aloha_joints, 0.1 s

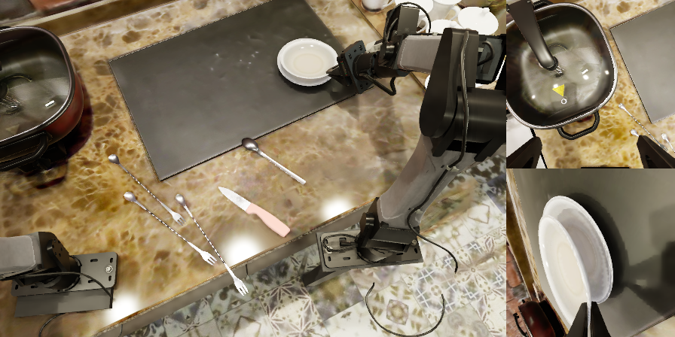R joints -13 104 60 -16 -35 48, 418 -297 67, 51 48 -71, -57 -42 -70, 4. L joints 12 77 100 -85 6 12, 277 355 315, 46 1 -89, -2 -100 -2, 92. Camera -107 -54 713, 40 -4 -91, -9 -100 0
[0.208, 1.350, 1.743, -1.482, 0.100, 0.210, 1.00, -0.219, 1.822, 1.050, -0.285, -0.610, 0.838, 0.05]

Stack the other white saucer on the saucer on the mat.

[0.208, 1.350, 1.743, -1.482, 0.100, 0.210, 1.00, -0.222, 1.828, 1.045, -0.192, -0.634, 0.850, 0.00]
